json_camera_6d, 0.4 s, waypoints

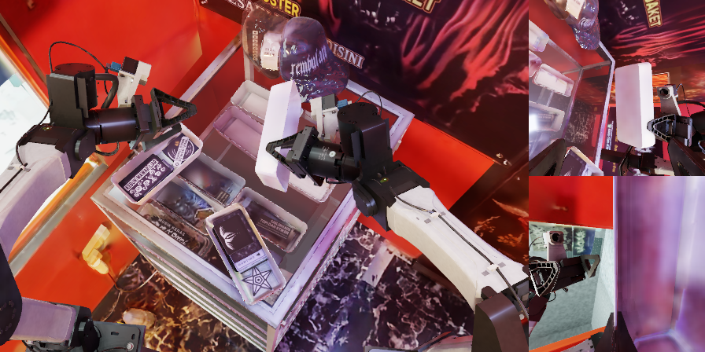R 15 -47 811, -81 -20 55, 44 41 80, 2. L -144 -100 828, 88 -15 46, 42 -23 -88, 92. Camera 938, 0 -41 -91
{"right": {"position": [0.015, -0.047, 0.811], "rotation": [0.386, -0.891, 0.239, 0.442, 0.406, 0.800], "gripper": 0.002}, "left": {"position": [-0.144, -0.100, 0.828], "rotation": [-0.234, -0.963, 0.138, 0.422, -0.228, -0.878], "gripper": 0.092}}

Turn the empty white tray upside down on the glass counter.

{"right": {"position": [-0.004, -0.032, 0.795], "rotation": [0.345, -0.874, 0.342, 0.254, 0.438, 0.863], "gripper": 0.000}, "left": {"position": [-0.099, -0.089, 0.845], "rotation": [-0.217, -0.910, 0.353, 0.171, -0.391, -0.904], "gripper": 0.092}}
